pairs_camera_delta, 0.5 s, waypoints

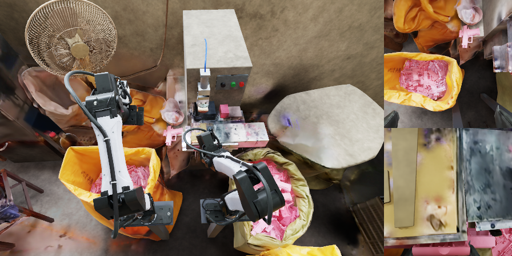R 92 96 996, 11 -11 99, 99 -6 -11, 45. L -236 -36 755, -4 7 100, 100 0 4, 92. Camera 888, 1 -55 -84

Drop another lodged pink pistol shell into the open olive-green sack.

R: position x=+14 y=+1 z=-1 rotation rx=-0.9 ry=+0.5 rz=+0.5 grip=-45 | L: position x=+0 y=+0 z=+0 rotation rx=+0.0 ry=+0.0 rz=+0.0
